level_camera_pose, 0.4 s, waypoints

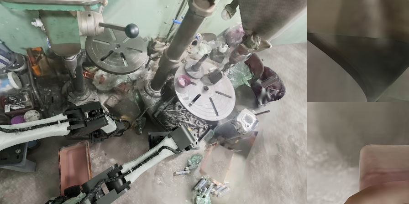R -89 1057 -22, -2 93 36, -29 -35 89, 4. L -63 1084 268, -45 88 13, 16 22 -96, 7. Camera 1100, 25 88 41, 96 -27 0
R478764244498593536471465589004 L484771317455588513516522404007

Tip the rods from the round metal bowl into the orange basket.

R473761242493594534472465589000 L481773316454588511520522405000
